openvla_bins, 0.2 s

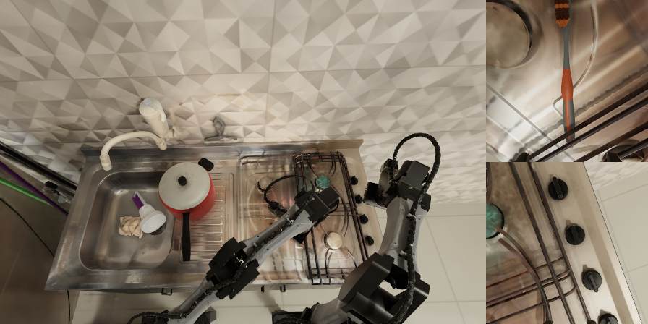R 421 111 819, 15 10 98, 95 28 -17, 21. L 178 231 847, 2 49 87, 61 -69 38, 47. Camera 1094, -3 -48 -88

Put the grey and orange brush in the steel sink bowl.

129 129 129 128 128 128 60 128 128 129 127 127 128 130
